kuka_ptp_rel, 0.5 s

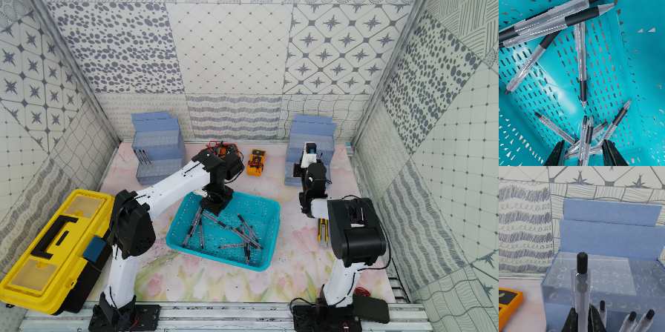R joints 5 105 48 52 6 -3, 516 -281 181, 100 -3 -9, -2 -100 5, 9. L joints -42 122 113 -81 -1 -97, 309 35 119, -2 0 -100, 83 -56 -2, 32. Camera -115 -67 888, 63 0 -78, 0 -100 1

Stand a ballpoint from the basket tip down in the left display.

R: PTP_REL {A1 -0.54, A2 2.60, A3 4.41, A4 -2.20, A5 0.06, A6 0.06}
R: GRIP(0.0)
L: PTP_REL {A1 0.18, A2 -0.69, A3 -6.04, A4 5.78, A5 -0.31, A6 -1.49}
L: GRIP(21.5)
